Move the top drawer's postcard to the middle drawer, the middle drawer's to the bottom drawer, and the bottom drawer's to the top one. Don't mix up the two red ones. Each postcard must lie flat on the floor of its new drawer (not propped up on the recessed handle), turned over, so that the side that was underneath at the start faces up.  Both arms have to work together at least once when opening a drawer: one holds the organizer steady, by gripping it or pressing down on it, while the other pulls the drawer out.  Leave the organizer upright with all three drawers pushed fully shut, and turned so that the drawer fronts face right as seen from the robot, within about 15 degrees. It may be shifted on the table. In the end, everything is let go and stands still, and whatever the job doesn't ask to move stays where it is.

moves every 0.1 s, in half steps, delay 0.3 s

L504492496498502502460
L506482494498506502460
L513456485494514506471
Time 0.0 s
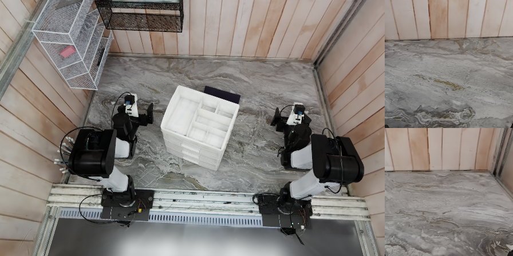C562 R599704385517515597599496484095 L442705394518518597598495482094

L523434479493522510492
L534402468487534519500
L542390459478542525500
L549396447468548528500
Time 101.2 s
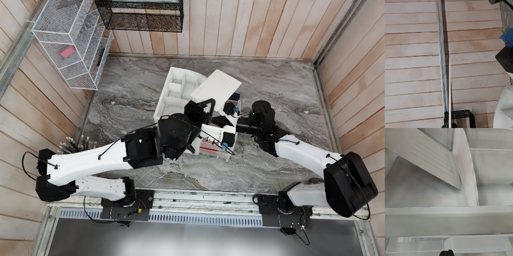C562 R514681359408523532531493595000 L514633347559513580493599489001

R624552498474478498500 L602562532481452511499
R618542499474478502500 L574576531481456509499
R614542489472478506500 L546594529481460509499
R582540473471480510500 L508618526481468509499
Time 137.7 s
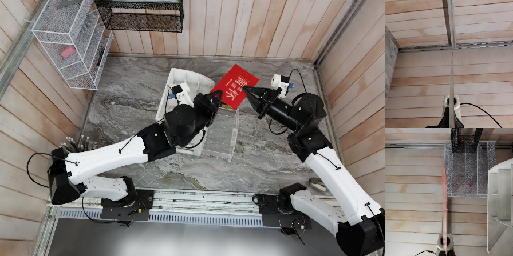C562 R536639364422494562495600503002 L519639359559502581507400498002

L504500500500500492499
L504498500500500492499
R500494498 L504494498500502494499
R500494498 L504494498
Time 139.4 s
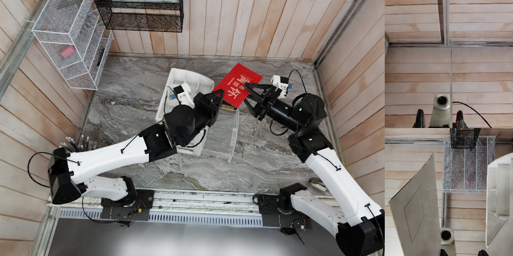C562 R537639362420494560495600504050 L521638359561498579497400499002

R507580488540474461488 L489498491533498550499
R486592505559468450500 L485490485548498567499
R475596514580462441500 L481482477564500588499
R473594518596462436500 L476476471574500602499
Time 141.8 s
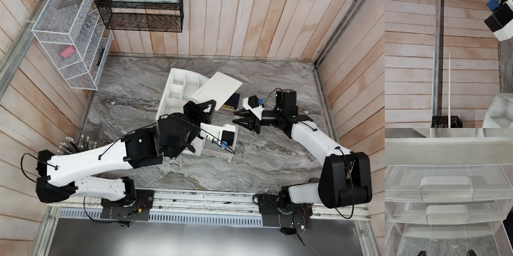C562 R534687363408533520521501598032 L515635347562514577496599485001

L488486499
L488486499
L490488499
L494492500
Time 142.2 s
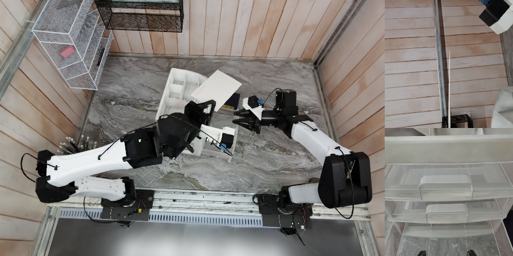C562 R534687363408533520522501598032 L514635347562514577491599489001

hold
hold
hold
hold
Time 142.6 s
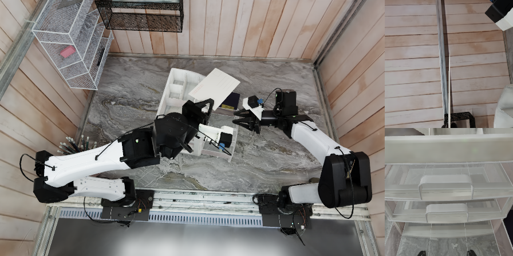C562 R534687363408533520522501598032 L513634346561513578493599489001

R486502503
R472504506500498498500
R441512512
R419516517500496496500
R413514523
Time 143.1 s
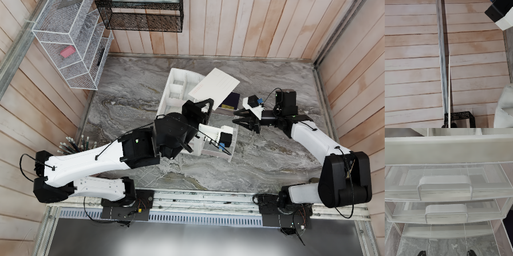C562 R533687363408533520521502598032 L513634346561513578493599489001

R422506531
R438498532506506500500
R448494529508506500500
R458492527506506502500
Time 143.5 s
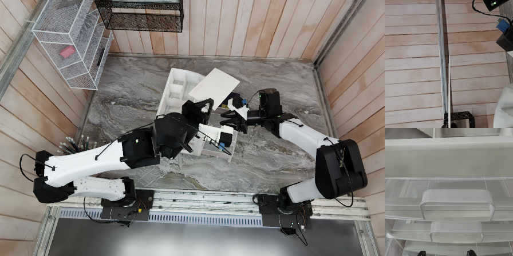C562 R521691363408535514516504599032 L513633346561513578493599489001

R461496520506506502500
R471496516504506502500
R479494513504504500500
R487492513506504500511
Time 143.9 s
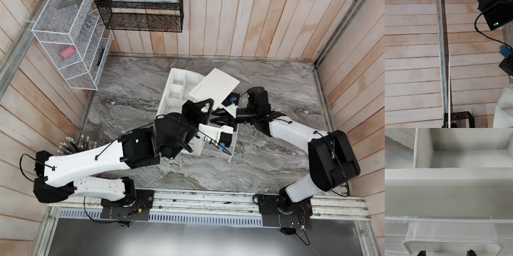C562 R512692366408536515517503598032 L513633346561513578493599489001

R491492511506502500511
R492494506504502502518
R492494504504500502512
R494492504504500502516
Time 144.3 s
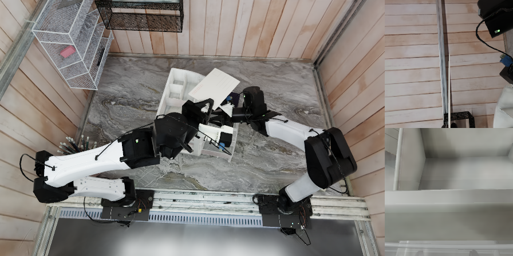C562 R510692367408536516519503598038 L513633346561513578493599489001

R494492502504500502510
R494492502504500502513
R494492504504500502509
R504492500504500502509
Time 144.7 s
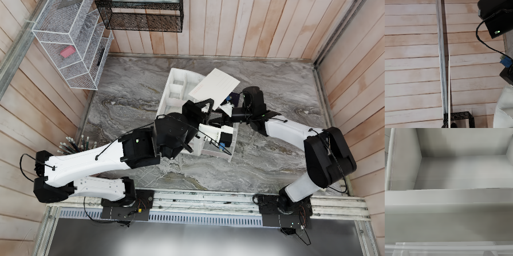C562 R510692368408536517519503598059 L513634346561513578493599489001

R512492495504498502508
R535492490504498502508
R557492484504498502508
R578492473504498502508
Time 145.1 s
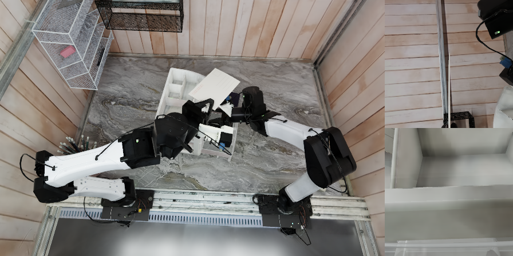C562 R510692368408536517520503598062 L513634346561513578493599489001

R590492468504498502508
R592492466504496502508
R590492464504496502508
R588492464504494502508
R586492461504494502507
